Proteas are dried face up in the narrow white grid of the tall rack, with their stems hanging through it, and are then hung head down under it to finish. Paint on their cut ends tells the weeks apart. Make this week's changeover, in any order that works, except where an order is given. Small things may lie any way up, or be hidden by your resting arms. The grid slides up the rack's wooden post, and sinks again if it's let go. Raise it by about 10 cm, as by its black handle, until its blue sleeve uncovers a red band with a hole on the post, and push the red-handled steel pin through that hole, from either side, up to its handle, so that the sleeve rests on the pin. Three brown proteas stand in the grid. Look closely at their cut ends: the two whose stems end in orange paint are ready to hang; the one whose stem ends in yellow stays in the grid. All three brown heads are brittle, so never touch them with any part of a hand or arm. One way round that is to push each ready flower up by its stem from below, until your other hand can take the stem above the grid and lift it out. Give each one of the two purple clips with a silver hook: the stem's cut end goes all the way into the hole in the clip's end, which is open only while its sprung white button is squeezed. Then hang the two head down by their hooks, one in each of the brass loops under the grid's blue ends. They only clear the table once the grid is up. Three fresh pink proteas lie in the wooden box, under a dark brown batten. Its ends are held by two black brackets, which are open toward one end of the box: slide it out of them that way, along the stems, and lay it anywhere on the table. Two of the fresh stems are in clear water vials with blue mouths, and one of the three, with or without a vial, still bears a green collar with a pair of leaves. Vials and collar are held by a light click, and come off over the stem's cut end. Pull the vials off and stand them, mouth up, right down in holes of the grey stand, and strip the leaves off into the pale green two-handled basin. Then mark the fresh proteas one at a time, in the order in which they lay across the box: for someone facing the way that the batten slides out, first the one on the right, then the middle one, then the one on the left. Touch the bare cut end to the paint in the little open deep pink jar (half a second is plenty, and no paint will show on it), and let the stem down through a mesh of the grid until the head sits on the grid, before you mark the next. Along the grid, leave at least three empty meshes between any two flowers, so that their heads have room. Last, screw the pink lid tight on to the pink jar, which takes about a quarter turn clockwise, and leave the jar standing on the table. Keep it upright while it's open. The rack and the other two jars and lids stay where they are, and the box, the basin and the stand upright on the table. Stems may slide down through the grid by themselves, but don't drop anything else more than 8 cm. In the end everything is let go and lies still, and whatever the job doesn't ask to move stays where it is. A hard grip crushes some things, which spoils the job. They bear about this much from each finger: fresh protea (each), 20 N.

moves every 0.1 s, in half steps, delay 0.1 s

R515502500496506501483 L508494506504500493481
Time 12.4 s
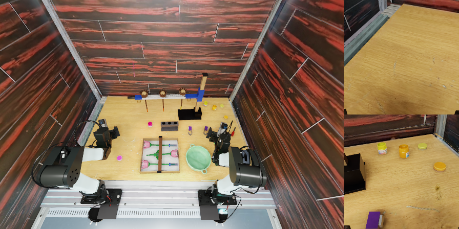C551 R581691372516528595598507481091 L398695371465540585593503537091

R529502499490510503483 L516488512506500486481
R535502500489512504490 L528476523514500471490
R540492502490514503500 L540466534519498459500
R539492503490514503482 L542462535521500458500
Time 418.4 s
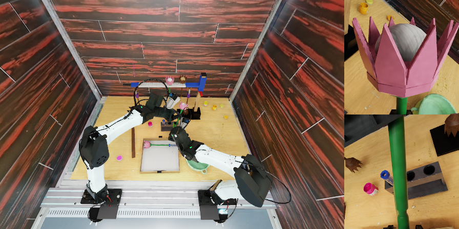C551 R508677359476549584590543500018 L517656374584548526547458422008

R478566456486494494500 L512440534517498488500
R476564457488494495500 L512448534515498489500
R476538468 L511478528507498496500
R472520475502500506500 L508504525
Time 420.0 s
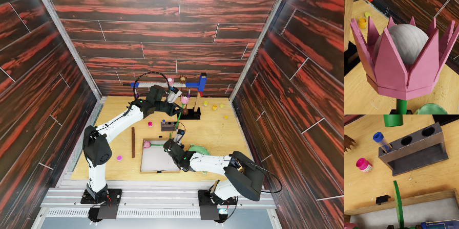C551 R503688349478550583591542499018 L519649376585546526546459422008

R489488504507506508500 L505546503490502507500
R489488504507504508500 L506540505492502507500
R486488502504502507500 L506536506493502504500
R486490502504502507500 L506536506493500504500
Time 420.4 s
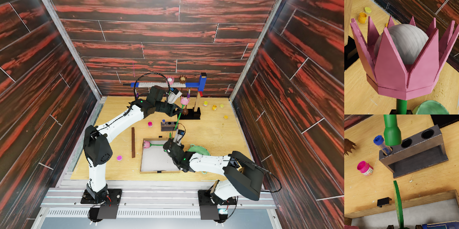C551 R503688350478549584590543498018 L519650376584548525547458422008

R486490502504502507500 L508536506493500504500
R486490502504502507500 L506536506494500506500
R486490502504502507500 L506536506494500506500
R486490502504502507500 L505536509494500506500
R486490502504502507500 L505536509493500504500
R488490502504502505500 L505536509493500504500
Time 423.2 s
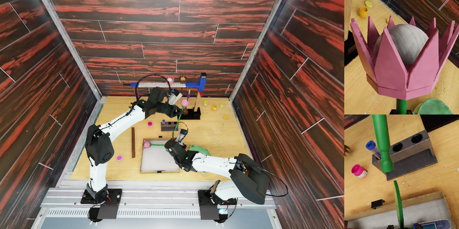C551 R511686349484555582591540491018 L520654376584550524547457423008

R627536438436508469500 L471514515508496498500
R640536424426510468500 L451522523516494497500
R636532410420512472500 L441520524520494496500
R626526401417512475500 L445490525527494492500
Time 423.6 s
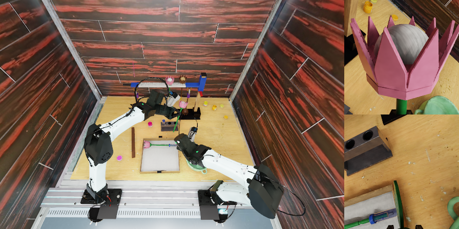C551 R530686345498575567593525474018 L514663378582552525551457425008

R599524399423510482500 L456462522532498488500
R580518405431508486500 L463454516534498488500
R556514416443504490500 L461462516532498488500
R541510429454502493500 L459472515530498489500
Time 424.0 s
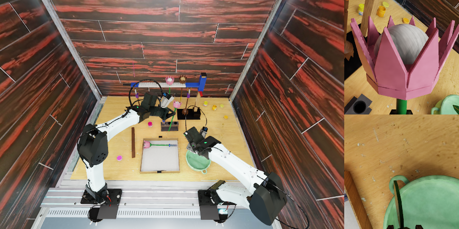C551 R542686336508590543592511462018 L508662381583546533551463423008

R530522441463502495500 L459478517529498491500
R525536446465502496500 L459478517529498491500
R519560459472500496500 L459474515529498491500
R515582466479500498500 L457474515529498491500
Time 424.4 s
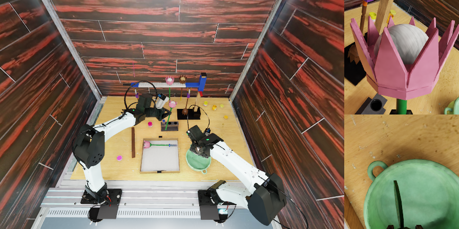C551 R545687332510594533591505459018 L501665384583542538552468421008

R512598469482498497500 L457472515529498491500
R506596479487498500500 L459474515529498491500
R501574489492498502500 L460474512529498493500
R498556492495498504500 L459476510529498493500
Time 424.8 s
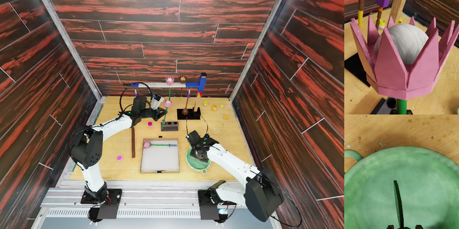C551 R547701329512595527591500459018 L495667387583537543553472420008

R498534492495498504500 L458474513529498493500
R501524489495498504500 L458474513529498493500
R504520484492498500500 L458474513529498493500
R508520479489498499500 L457478511531498493500
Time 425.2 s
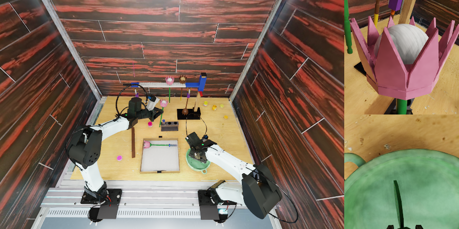C551 R545703331510595530591504459018 L489668389582531547555478419008

R509518476489498499500 L457478511529498493500
R509518476489498499500 L459476510529498493500
R509518476489498499500 L457476511529498493500
R511518474487498500500 L457482511529498493500
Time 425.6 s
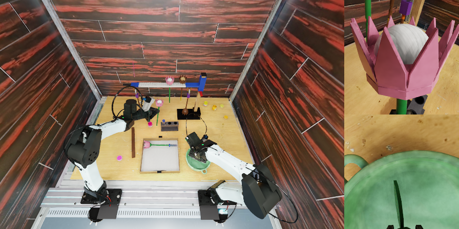C551 R545703331510595531591504459018 L482668392582524551556483419008

R511518474487498498500 L457488511527498494500
R511518474487498498500 L460492512525498494500
R511518474489498497500 L452502515527496494500
R511518474487498498500 L443514519528494496500
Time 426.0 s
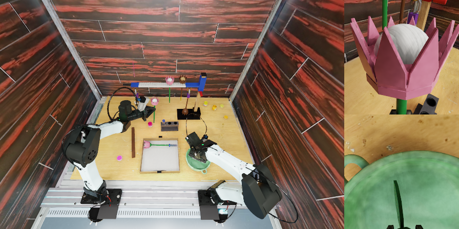C551 R545703331510595531591504459018 L476666394582515555557491418008

R511518474487498498500 L448522516522494497500
R511518474487498498500 L458516513520496498500
R511518474487498498500 L478504505516500499500
R511518474487498498500 L492500500512500498500
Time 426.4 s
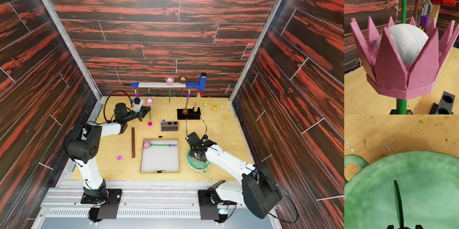C551 R545703331509595531591504459018 L469669396581509558559496419008

R511518476489498497500 L495504497506500500500
R509514481491500499500 L495510497
R505508488 L495516497
R502504493 L495518497
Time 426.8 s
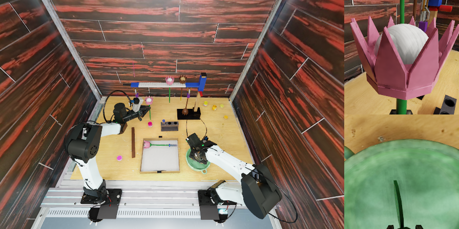C551 R546705329510596527591502459018 L469667396581506558558498419008

R505502494 L495518497
R505502494 L493518498
R505502494 L493518498
R503502495 L496518499
R503502495 L494518500
R503502495 L494518500
R503502495 L494518500
R503502495 L494518500
R503502495 L494518500
R503502497 L494516500
L494512500
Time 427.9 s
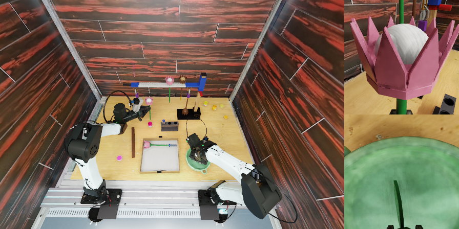C551 R546705328510596526591502459018 L469669396581507558558498419008

L496504501
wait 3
L500504500
L500512500498500501500
L502518499496500499500
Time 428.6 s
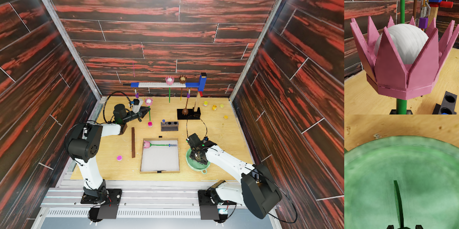C551 R547705328510596526591502459018 L468669396581507558559498419008

L502522499494500500500
L502520499494502500500
L504518499494502500500
L504518499494502500500
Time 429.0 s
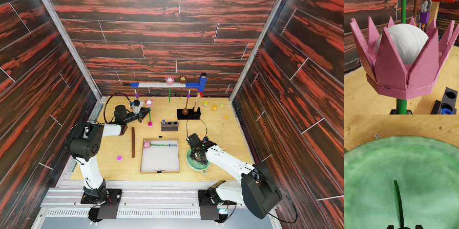C551 R547705328510596526591502459018 L468673396581509558559497419008

L504514499494502500500
L506516500494502500500
L504516501493502498500
L506514500493504498500
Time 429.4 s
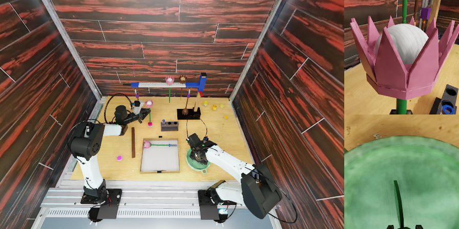C551 R547705328510596526591502459018 L469675396581510558559495419008

L504512501494502500500
L504510501
L504510501496502499500
L502516501494502500500
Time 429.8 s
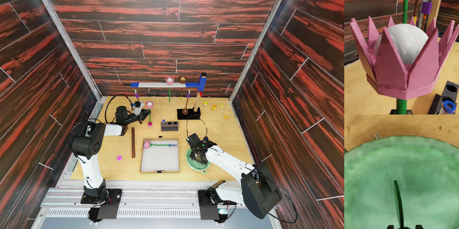C551 R547705328510596526591502459018 L469678396581512557558494419008

L502518501494500500500
L502516501
L502516501494500500500
L501516504
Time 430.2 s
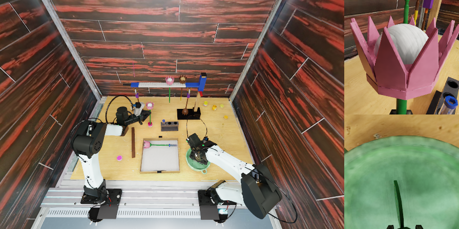C551 R547705328510596526591502459018 L469680397581513557558493419008

L501516504
L501522504492500500500
L500500500500500500500
hold
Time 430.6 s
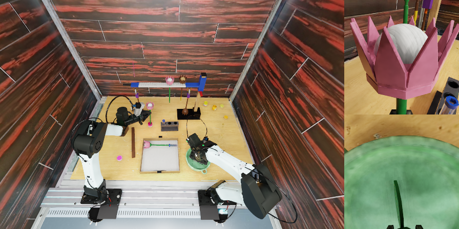C551 R547705328510596526591502459018 L469680397581512557558494419008

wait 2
L499462498508500498500
L498388488525500494500
L497350482534500494500
L497358482532500494500
L498402488522500495500
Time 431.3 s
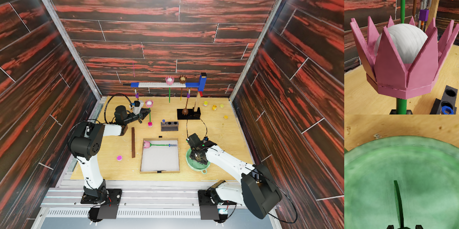C551 R547705328510596526591502459018 L469666395581504558558501419008

L499458496510500497500
L500486500
L500486500
L500486500
L500486500
L500486500
L500486500
L500486500
L500486500
L500486500
L500488500
L500488500
L500488500
L500488500
L500488500
L500488500
L500488500
L500490500
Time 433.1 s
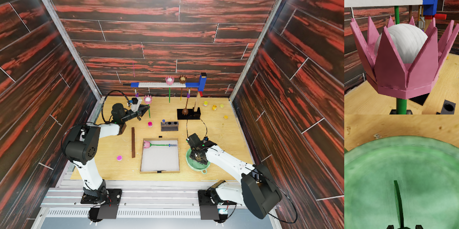C551 R547705328510596526591502459018 L468662395581501558558504419008

L500492500
L500496500
L500496500
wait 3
R500500500500500500522 L497484503500498500500
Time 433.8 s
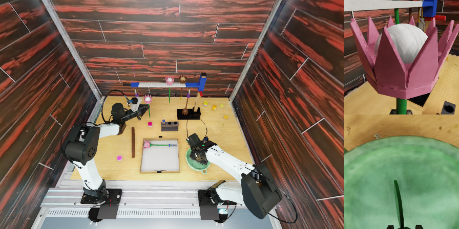C551 R547705328510596526591502459018 L468662395581501558558504419008

R500500500500500500522 L494470506
R500500500500500500513 L488438516500492500500
L482416524496488499500
R500494500 L476400530494486500500
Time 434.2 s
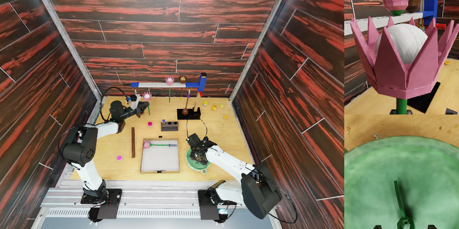C551 R547705328510596526591502459039 L468651396581498559559507420008

R500488500 L471396534489482499500
R500460500 L467404537484480501500
R500434500 L468414539479478500500
R497404503 L468420539477478499500
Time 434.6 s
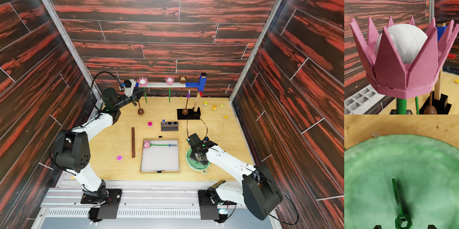C551 R547702328510596526591502459039 L464626400576493564565510425008

R498392501 L466422540477476499500
R491404505498496501500 L466426538477476499500
R483418512498490501500 L465426536477474499500
R457436538504484505500 L467446535477476499500
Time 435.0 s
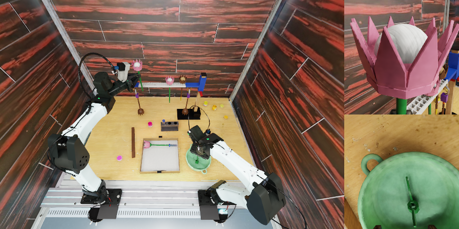C551 R544685331506595531591507460039 L459604404569491571572508431008

R436448564509478510500 L470470538475476499500
R417454584517472514500 L474510546471480501500
R405450598522468518500 L480540552468482499500
R395440607529466520500 L489556554469486501500
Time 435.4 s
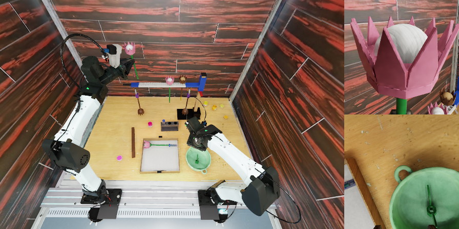C551 R536678341499594535594513469039 L456588403563489577578507437008

R388434614532464524500 L494554550473488500500
R385432615534464523500 L507552556477490501500
R384430613536464522500 L517554564482492501500
R382428613538464522500 L529566573484494501500
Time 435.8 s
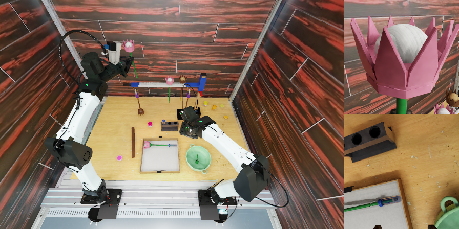C551 R522670358484587547596525486039 L455587408559492580581504441008

R381424612540462521500 L536582577482496501500
R379420610544462520500 L537592566482498501500
R378416608546462519500 L530590551486498502500
R375412605548462519500 L520578538488498502500
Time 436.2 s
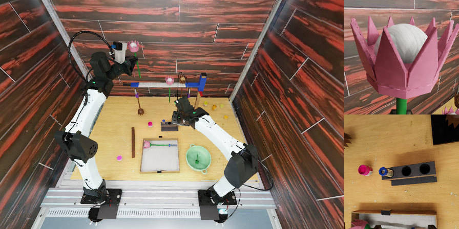C551 R507661373470577557594533506039 L458594415558495581581502442008

R377408603550462520500 L516570531492498502500
R376404601554462519500 L516556524492498502500
R377400596558460518500 L515548523494498502500
R379400589560462517500 L516540518494498502500
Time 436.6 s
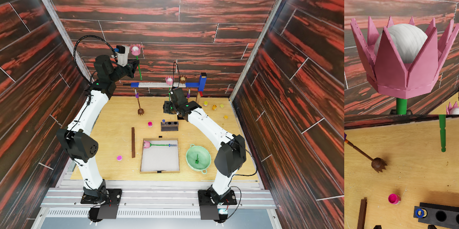C551 R493650388455561565589535528039 L458598417558496582582501442008

R383400582560464517500 L514542519494500502500
R397410567555468515500 L514544519492500502500
R410416555550472514500 L514544519492500502500
R430432538541478511500 L514544519492500502500
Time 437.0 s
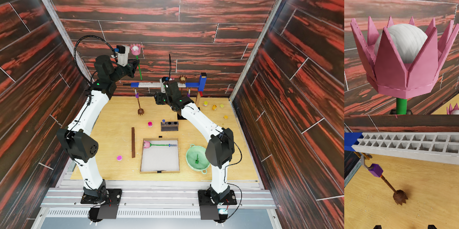C551 R480641400443543570582531548039 L459597417557495582582502443008

R441444526532482509500 L514544519492500502500
R455458516523486508500 L513544517490500503500
R463468509517488507500 L514546519490500503500
R470478505512492507500 L514546519490500503500
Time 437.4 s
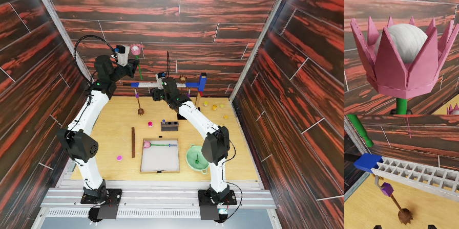C551 R476636402439536571579527555039 L459597417557495582582502443008

R472480504511492507500 L513546517490500503500
R474482504511494507500 L514546519490500503500
R474482504509494508500 L514546519490500503500
R474484504508494506500 L514546519490500503500
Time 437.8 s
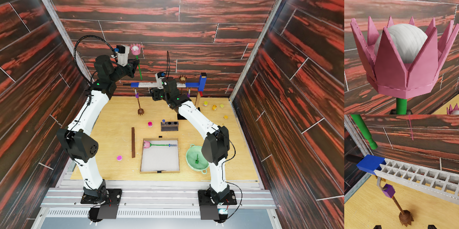C551 R476635403438535571579527556039 L459597417557495582582502443008

R474486504508494506500 L514546519490500503500
R474486504508494506500 L514546519490500503500
R474486504508494506500 L513544517490500503500
R474486504508494506500 L510542518492500502500
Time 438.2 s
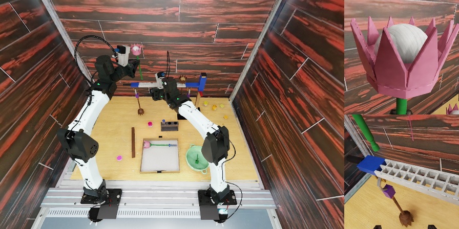C551 R476635403438535571579527556039 L460599417558496582582501442008

R474486504508494506500 L504532513494500502500
R478488503508496506500 L500520508
R486488502506496505500 L500512506
R494490502 L500510506
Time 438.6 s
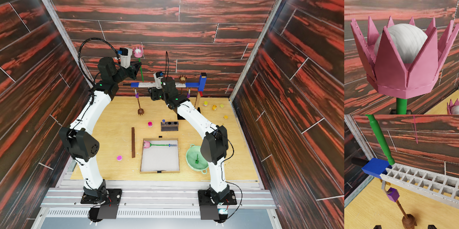C551 R473635403436532570577527558039 L460602418558498582582500442008

R499492502 L500508506
R499494502 L499508504
R501496504 L499508504
R501496504 L499508504
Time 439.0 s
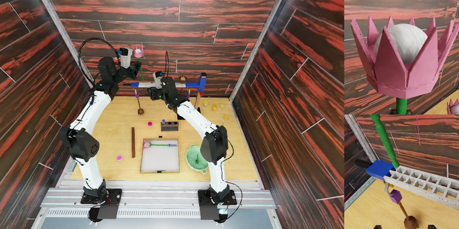C551 R472634403435531570576527559039 L460602418558498582582500442008

L500508506
R501498504 L499508504
L499508504
R501498504 L499508504
L499506504
L499504504
L499504504
L499504504
L499510504
L502516506
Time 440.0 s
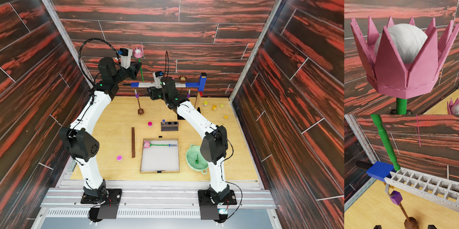C551 R472634403435530570576527559039 L460602418558498582582500442008

L501516504
L501512504
L501506502
hold
